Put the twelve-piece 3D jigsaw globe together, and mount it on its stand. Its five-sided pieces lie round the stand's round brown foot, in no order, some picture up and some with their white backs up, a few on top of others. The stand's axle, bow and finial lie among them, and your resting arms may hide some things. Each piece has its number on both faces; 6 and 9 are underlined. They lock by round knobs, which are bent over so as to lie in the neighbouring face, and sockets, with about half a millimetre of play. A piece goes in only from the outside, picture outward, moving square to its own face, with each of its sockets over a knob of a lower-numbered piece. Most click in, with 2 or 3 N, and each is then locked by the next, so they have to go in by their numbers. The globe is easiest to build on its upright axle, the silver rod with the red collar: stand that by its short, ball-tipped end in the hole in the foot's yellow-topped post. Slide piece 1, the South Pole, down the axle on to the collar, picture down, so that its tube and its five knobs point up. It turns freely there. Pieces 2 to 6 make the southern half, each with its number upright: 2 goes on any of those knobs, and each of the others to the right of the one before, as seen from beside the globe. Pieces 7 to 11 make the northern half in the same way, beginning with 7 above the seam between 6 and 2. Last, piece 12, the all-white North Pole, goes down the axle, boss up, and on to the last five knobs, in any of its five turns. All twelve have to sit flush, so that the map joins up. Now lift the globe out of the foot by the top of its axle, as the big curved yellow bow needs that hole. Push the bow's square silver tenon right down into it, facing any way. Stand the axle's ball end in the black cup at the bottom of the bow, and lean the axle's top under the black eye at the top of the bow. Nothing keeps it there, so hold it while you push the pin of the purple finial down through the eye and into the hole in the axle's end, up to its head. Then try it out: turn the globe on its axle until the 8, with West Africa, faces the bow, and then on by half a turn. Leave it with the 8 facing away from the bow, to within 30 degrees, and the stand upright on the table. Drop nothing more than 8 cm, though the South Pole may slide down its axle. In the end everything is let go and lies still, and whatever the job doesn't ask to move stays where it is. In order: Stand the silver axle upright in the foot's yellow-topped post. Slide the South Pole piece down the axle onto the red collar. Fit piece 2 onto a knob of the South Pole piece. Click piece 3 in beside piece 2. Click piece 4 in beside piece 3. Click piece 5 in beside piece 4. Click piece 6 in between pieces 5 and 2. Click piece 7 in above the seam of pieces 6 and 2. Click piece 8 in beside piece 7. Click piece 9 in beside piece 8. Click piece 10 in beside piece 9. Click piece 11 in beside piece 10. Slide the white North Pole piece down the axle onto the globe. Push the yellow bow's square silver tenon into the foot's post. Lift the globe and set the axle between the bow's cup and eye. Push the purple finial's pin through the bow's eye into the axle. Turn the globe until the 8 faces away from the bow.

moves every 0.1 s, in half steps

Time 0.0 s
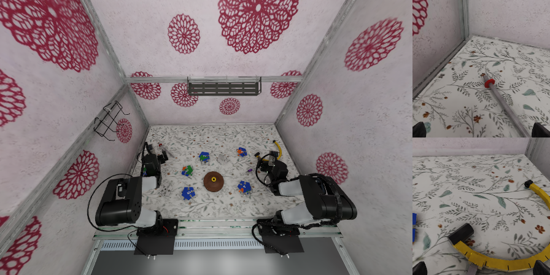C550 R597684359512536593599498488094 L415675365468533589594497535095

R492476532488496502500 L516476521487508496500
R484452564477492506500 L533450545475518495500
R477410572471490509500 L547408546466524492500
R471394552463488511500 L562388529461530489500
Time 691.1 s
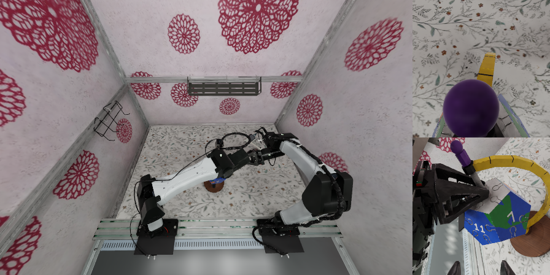C550 R540641329406531487515573567036 L512647333492578562600507505023

L502500500500500500478
L502500500500500500478
L502500502499514494490
L501500504500526488490
L503500504499540482490
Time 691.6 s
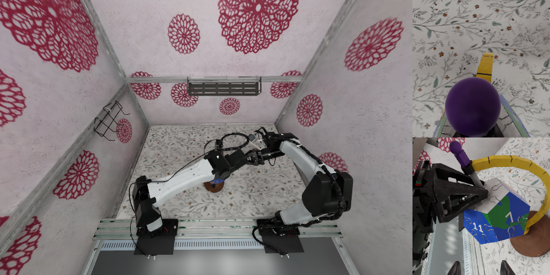C550 R540641329406531487515573567036 L511647332498577563600504499023

L511500502496548478490
L519502505496552478490
L521502504498554480490
L521502502498556480490
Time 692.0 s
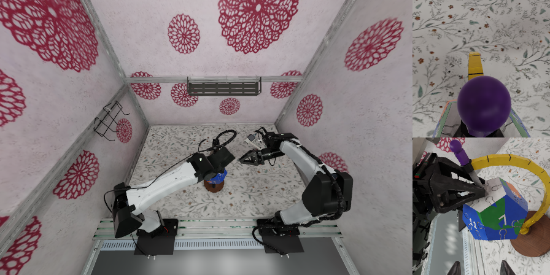C550 R540641329406531487515573567036 L511647332517578561598493481023

L521502502498556480490
L521502502499544486490
L518502501500530492490
L518502501501518496490
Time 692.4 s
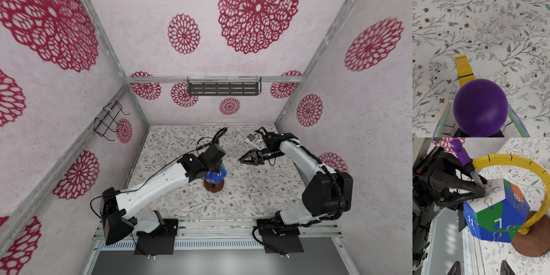C550 R540641329406531487515573567036 L511647332533576555592486464023

L516502499501514496490
L514502499499510496490
L512502500499510494490
L510500500499508496490
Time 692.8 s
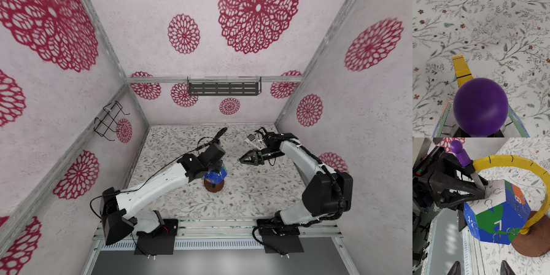C550 R540641329406531487515573567036 L512647332536576554590486460023

L508500499499504496490
L506500499
L504500501
hold
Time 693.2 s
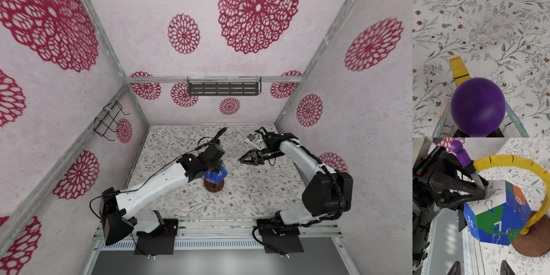C550 R540641329406531487515573567036 L512647332537576554590485459023

hold
hold
L504500499500514492490
L504500499499530486490
L504500497499542482490
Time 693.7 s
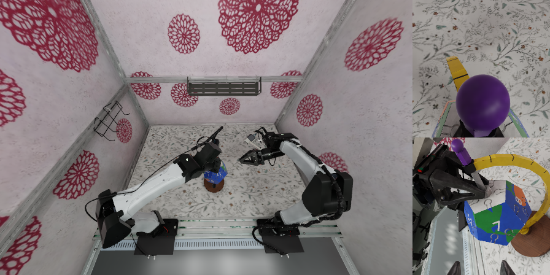C550 R540641329406531487515573567036 L512647332545574551586480453023

L509500496499550482490
L513500493501554482490
L513498492500554480490
L513498492502554479490
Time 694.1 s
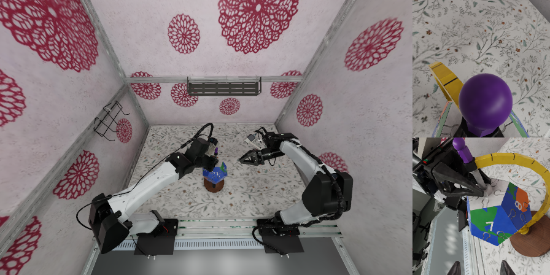C550 R540641329406531487515573567036 L512647332563569537570471435023

L512498490502556479490
L512498490502556479490
L514498489502556479490
L514500489502558477490
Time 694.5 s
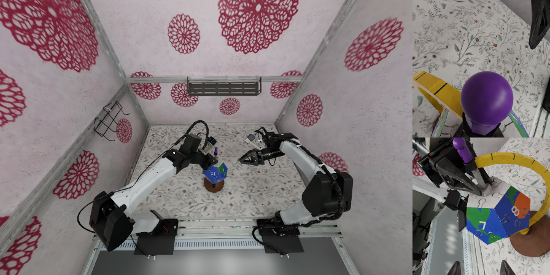C550 R540641329406531487515573567036 L512647332577561520549464421023

L514498487502558477490
L512498488500558478490
L512498488500558478490
L510498486498558478490
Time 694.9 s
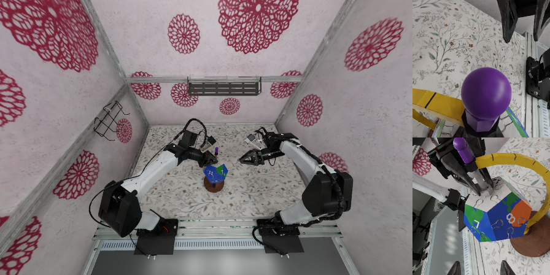C550 R540641329406531487515573567036 L512646332585552501526460412023

L508498486498556478490
L505498485498556478490
L503498485498554478490
L501496484498554476490
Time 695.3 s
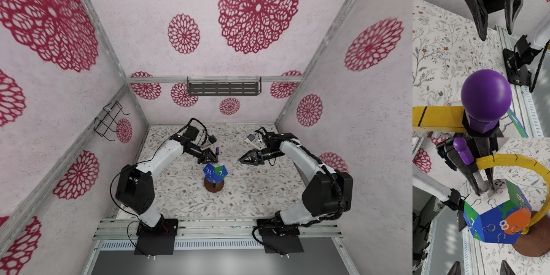C550 R540641329406531487515573567036 L513646331587542474494457410023

L497496484498554476490
L495496485498538480490
L495496485499522486490
L495496483500512492490
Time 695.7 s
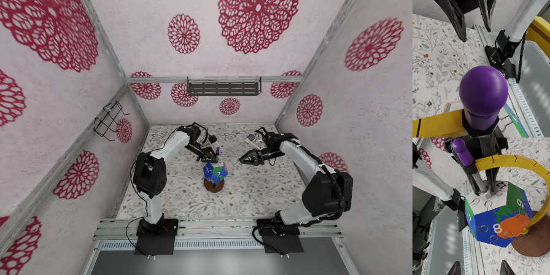C550 R540641329406531487515573567036 L513646330584535460474460412023

L496496491497506496490
L499496494493504497490
L499498496492502500490
L500496498492500500490
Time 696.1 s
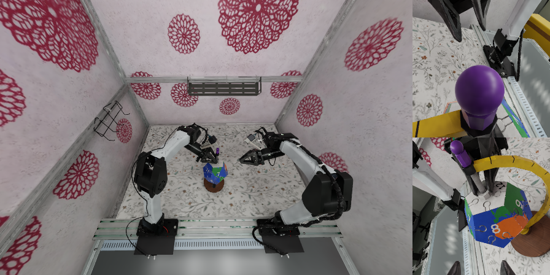C550 R540641329406531487515573567036 L513646330584534458472462412023

L500496498492500500490
L500496498494500499490
L502496498
L501496496
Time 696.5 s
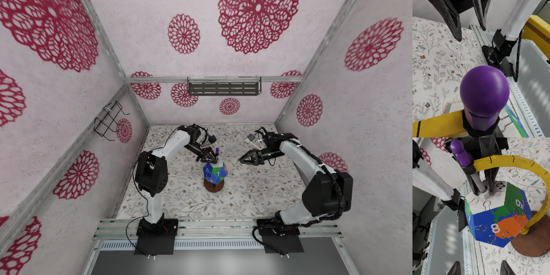C550 R540641329406531487515573567036 L513646330584534457472460413023

L502496498
L502496498
L502496498
L502498498
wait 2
L500498498498498500520
L500498498498500500520
L500498498500500500518
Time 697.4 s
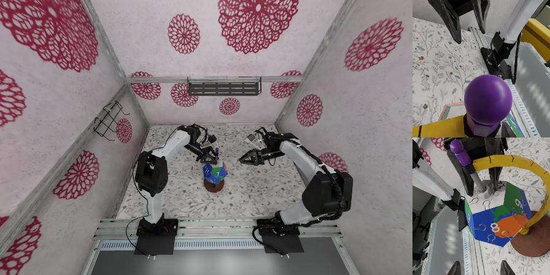C550 R540641329406531487515573567036 L513645330584532457472458414041

hold
L498504500
L498504500
L491500506
L485496509
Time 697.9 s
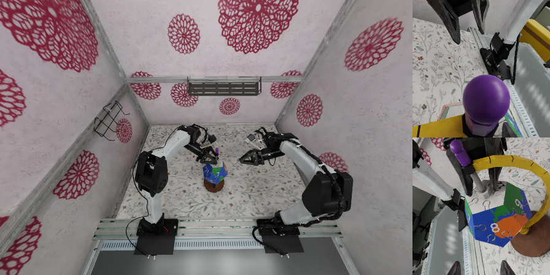C550 R540641329406531487515573567036 L513645329584532457472458414042

L478492512505494505500
L474492515503486507500
L479494510505474513500
L484490501508464519500
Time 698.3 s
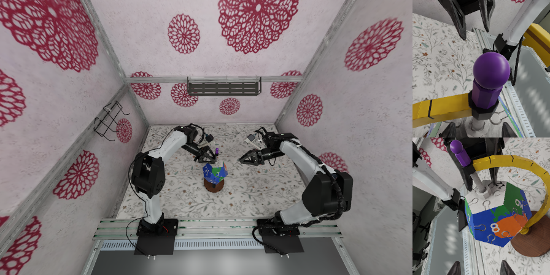C550 R540641329406531487515573567036 L509645330586533462480454414042

L493486503513458524500
L501484518515452526500
L508494529513448526506
L510504531511446526506
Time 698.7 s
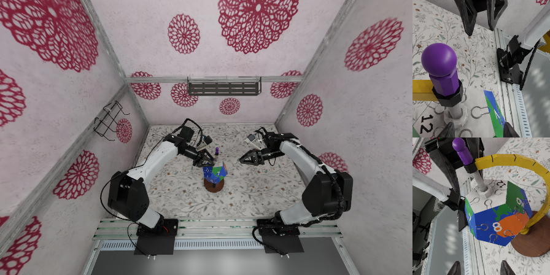C550 R540641329406531487515573567036 L508642326588544479502454411046

L509502535511442526505
L507496537513440526500
L505492538515438524500
L503490538515438524500
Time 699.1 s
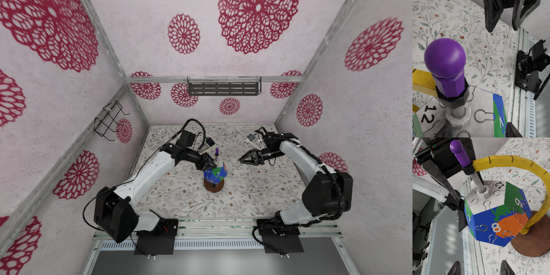C550 R540641329406531487515573567036 L510644325583556498527456414049

L501490540515436524500
L500490541514436522500
L498490541516436521506
L496488542516434521506
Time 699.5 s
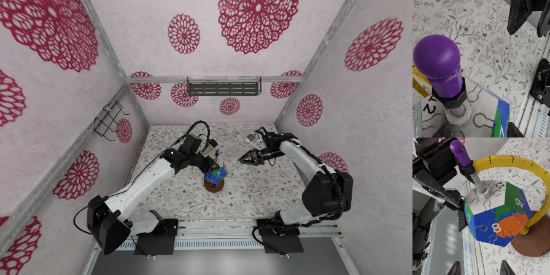C550 R540641329406531487515573567036 L511644325575565514548462421051

L494486542518434521500
L491484540516432521500
L489482539514432522500
L487480537514432522500
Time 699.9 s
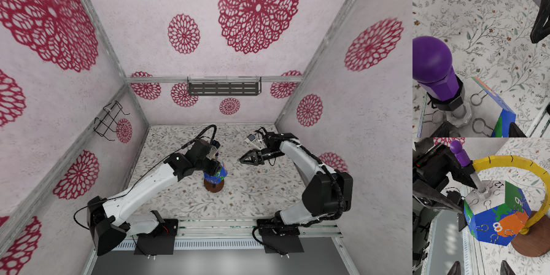C550 R540641329406531487515573567036 L513645325558574534572473436054

L487482539514432522500
L485482539514430522500
L485480537514430522500
L482480536517432523500
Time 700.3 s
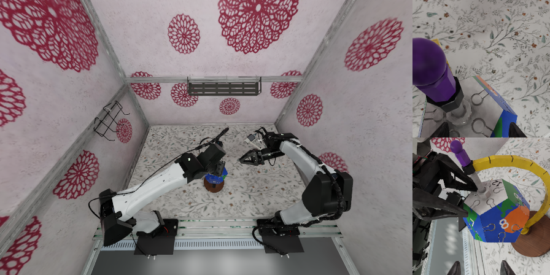C550 R540641329406531487515573567036 L514645326538580546588483456054

L480480534517432523500
L480478532519434523500
L477476531519434523500
L475476529521434523500
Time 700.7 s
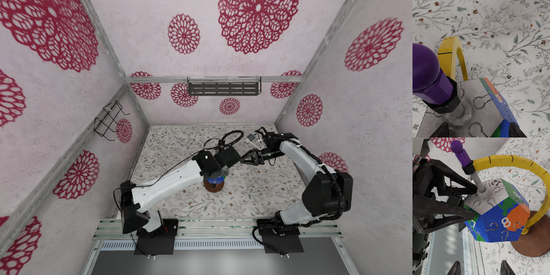C550 R540641329406531487515573567036 L516645327516583553598495479054

L473478528521436525500
L472478524521436527500
L468486526521452523500
L465490529521466516500
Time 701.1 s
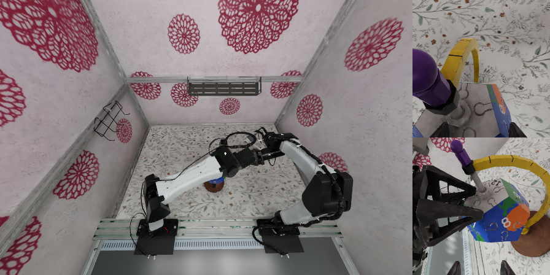C550 R540641329406531487515573567036 L516646328495583555600505502054

L460490528521478512500
L471490530520486508500
L477496529520490507500
L479496530520492507500
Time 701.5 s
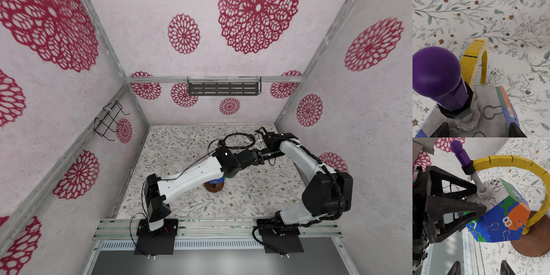C550 R540641329406531487515573567036 L514647329491582556600506506054

L480498526518494507500
L482502522514494508500
L481502520512494508500
L481502518510494508500
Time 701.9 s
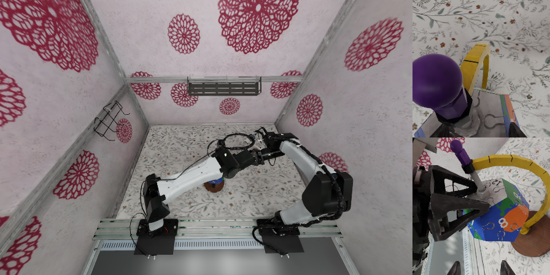C550 R540641329406531487515573567036 L514647330490580559599507508054

L483500517509496506500
L486498515511496506500
L488496514509496506500
L488496512509496504500
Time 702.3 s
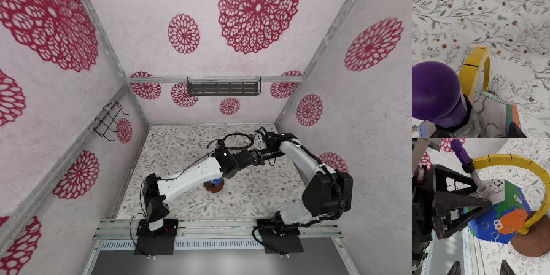C550 R540641329406531487515573567036 L513648331489580559599507508054

L490496510507498505500
L490496510507498505500
L491494508505498503500
L493494505
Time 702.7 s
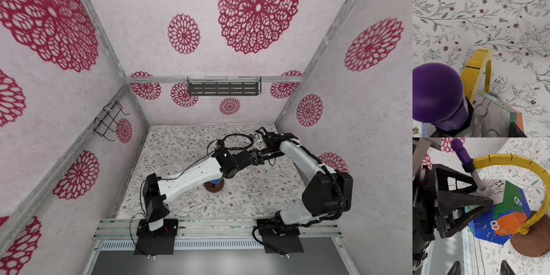C550 R540641329406531487515573567036 L513648332488579561599508509054

L493494505
L493494505
L495494505
L494494503
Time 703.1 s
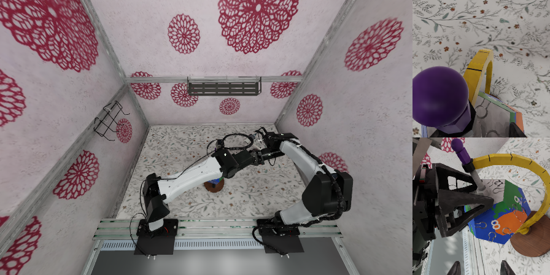C550 R540641329406531487515573567036 L512648332488579561599508509054

L496494503
L498494502
L498494502
L498496502
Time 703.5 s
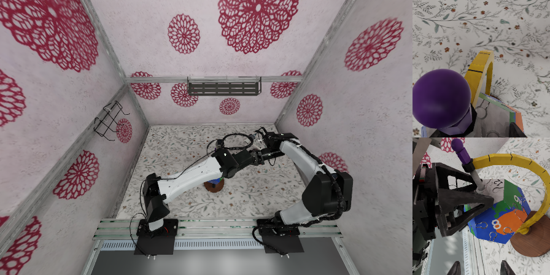C550 R540641329406531487515573567036 L512648332488578561599508510054

L500496502
hold
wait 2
L494498499
L487498498
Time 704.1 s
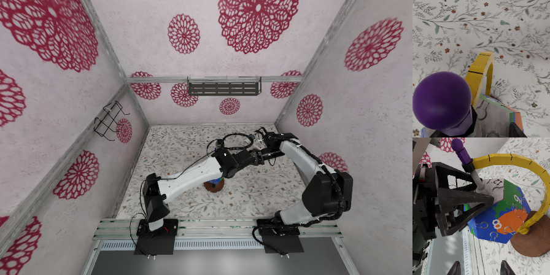C550 R540641329406531487515573567036 L512648333487578562599508510054

L487498498
L489496496
L489496496
L489496496
L489496496
L489496496
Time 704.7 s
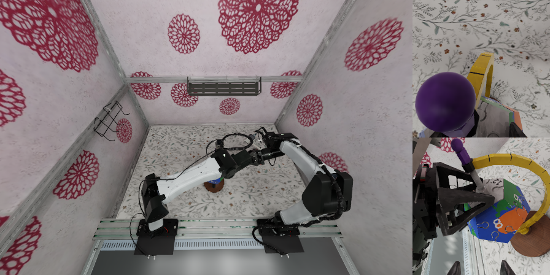C550 R540641329406531487515573567036 L512648333488577562599507510054

L489496496
L489496496
L491496498
L493498497
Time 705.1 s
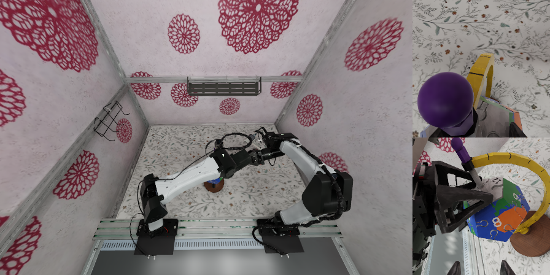C550 R540641329406531487515573567036 L511647333488577563599507510054

L495500497
L497502496
L497502496
L497502496
L497502496
hold
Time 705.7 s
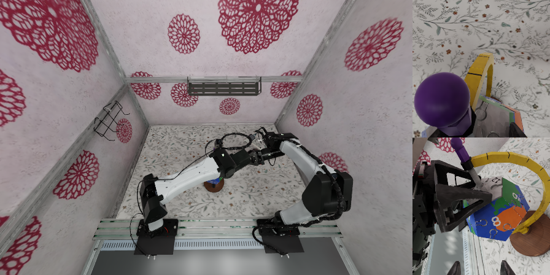C550 R540641329406531487515573567036 L511647333488577562599507510054

hold
hold
hold
L500502498500500500460
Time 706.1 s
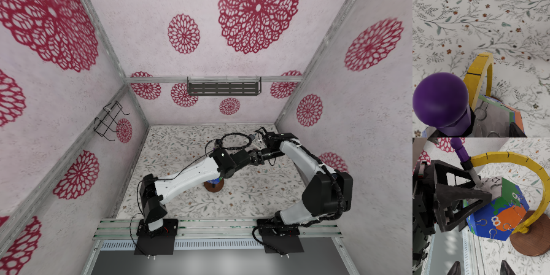C550 R540641329406531487515573567036 L511647333488577562599507510051

L500502498500500500460
L498502498500500502460
L500502498500500502460
L505502493500502500460
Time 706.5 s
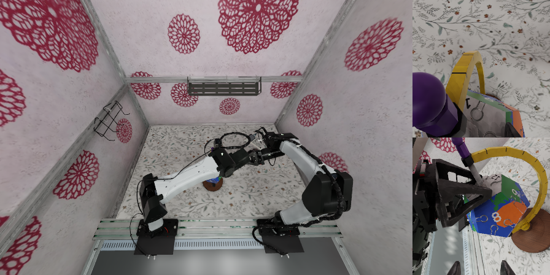C550 R540641329406531487515573567036 L510647333487577562599508511047

L507502495499516494490
L506502497500528488490
L507502497499542484490
L516502497496550480490
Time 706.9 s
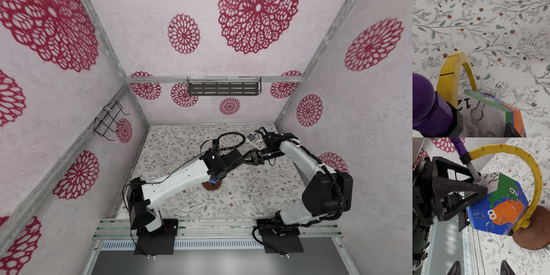C550 R540641329406531487515573567036 L507646333498576565600502501047

L526506499494554481490
L538506497494558479490
L544506496496562478490
L548506495496564478490
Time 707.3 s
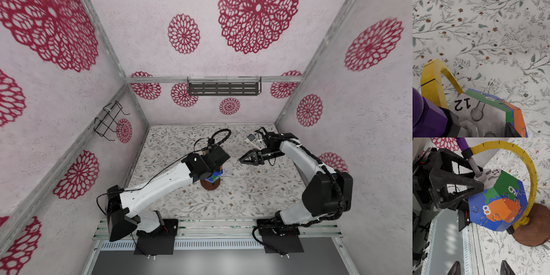C550 R540641329406531487515573567036 L505646333518576562598493482047

L550506493496566476490
L550506493496568476490
L550508493498568476490
L550508493498568476490
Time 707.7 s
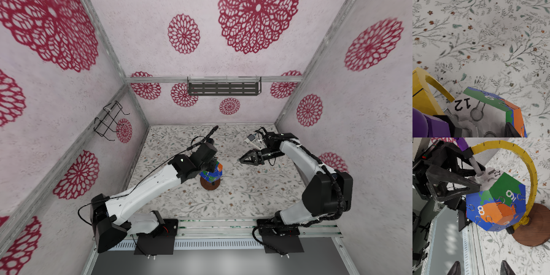C550 R540641329406531487515573567036 L506646333536575556591484462047

L549508491498568476490
L549508491497568474490
L548508487499568474490
L546508487499568472490
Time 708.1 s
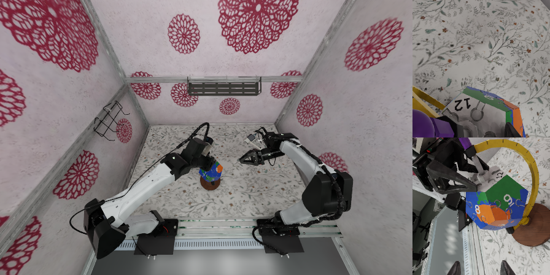C550 R540641329406531487515573567036 L506646333557570542575475439047

L546508487499568472490
L544508488499568472490
L544508488498568470490
L544508486496568470490
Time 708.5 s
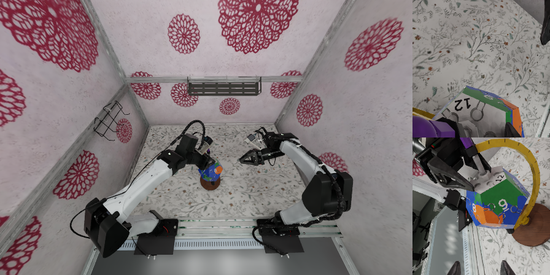C550 R540641329406531487515573567036 L506645332572564526556469423047

L544508486496568468490
L543508488496568468490
L539508491496566468490
L537508489496566468460
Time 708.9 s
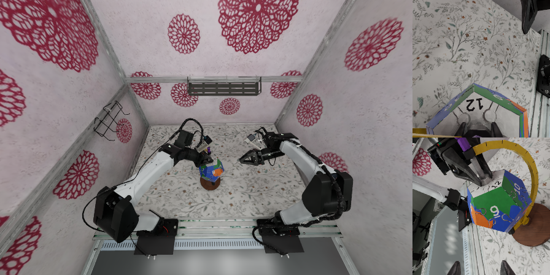C550 R540641329406531487515573567036 L506647333581558506534462414022

L539494480498554470479
L537494481497540474479
L536494483496528478479
L536494483494524481490
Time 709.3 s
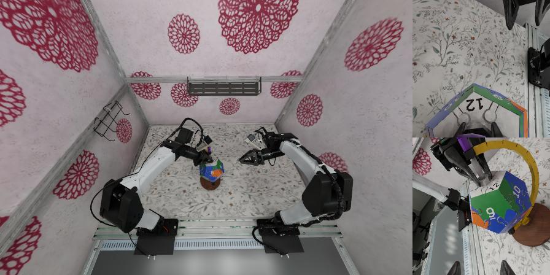C550 R540641329406531487515573567036 L506647333584555498523463410022

L536494485494522481490
L536494485492520481490
L536494487492518481490
L536496487492518481490
L527496491493516485490
L521496492496512489490
L519498494496512489490
L514496497498508490490
L508498500499506492490
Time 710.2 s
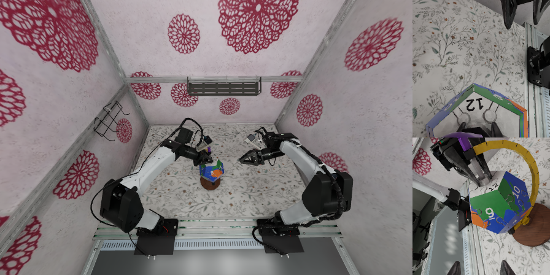C550 R540641329406531487515573567036 L506647332584555497521463410022

L505498503499504496490
L505498503499504496490
L505498503500500498490
L503500506500496502490
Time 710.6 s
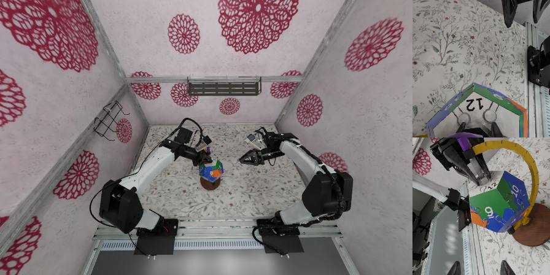C550 R540641329406531487515573567036 L505647332583556498523463410022

L505500505499486504490
L507500507497478507490
L509502506495474507490
L512502508495472507490
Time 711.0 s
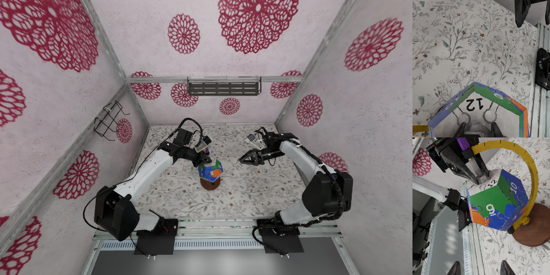C550 R540641329406531487515573567036 L504646332579560507534465413022

L512504508493472507490
L512504508493470507490
L512504508493480503490
L511504506494488499490
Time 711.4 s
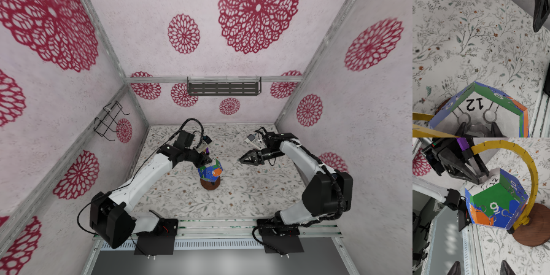C550 R540641329406531487515573567036 L504646333574565516548465419022

L513506506495496497490
L515504503
L515504503
L515504503
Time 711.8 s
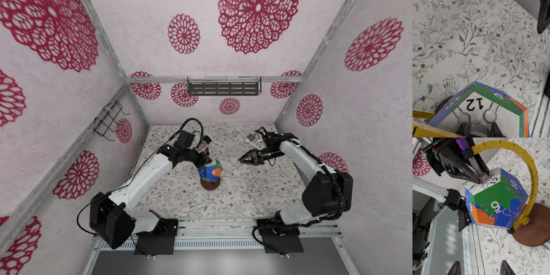C550 R540641329406531487515573567036 L504647333573566517550465421022

L515504503
L514504501
L514502501
L513502502
